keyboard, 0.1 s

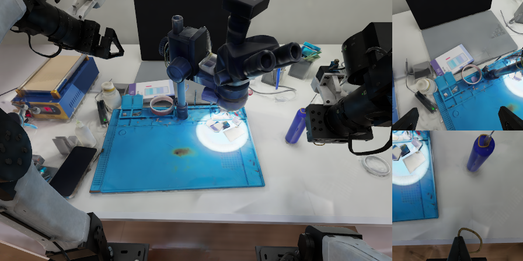R 250 351 291, 2 91 41, 100 0 -5, 1. L -232 260 502, 29 71 64, 91 -1 -40, 94. Camera 552, -1 75 66, 100 1 0

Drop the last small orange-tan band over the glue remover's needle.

R> d12 r10 w19 i2 x1
